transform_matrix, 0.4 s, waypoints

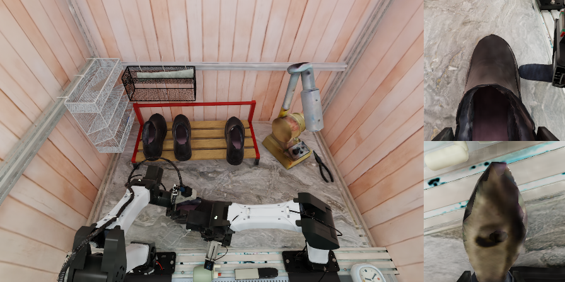R 76 50 60, 5 2 -100, 28 96 4, 33. L 178 144 119, -1 -84 -54, -100 1 0, 68. Camera -120 78 871, 64 -2 -77, -1 -100 1
right matrix: -0.959 0.278 0.047 0.076 0.280 0.960 0.024 0.050 -0.038 0.037 -0.999 0.060; gripper: 0.033
left matrix: -0.008 -1.000 -0.007 0.178 -0.543 0.010 -0.840 0.144 0.840 -0.002 -0.543 0.119; gripper: 0.068

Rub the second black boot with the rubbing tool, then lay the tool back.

right matrix: -0.918 0.396 -0.016 0.092 0.396 0.918 -0.026 -0.005 0.005 -0.030 -1.000 0.070; gripper: 0.000
left matrix: -0.026 -1.000 -0.015 0.176 -0.556 0.026 -0.831 0.144 0.831 -0.013 -0.556 0.116; gripper: 0.028
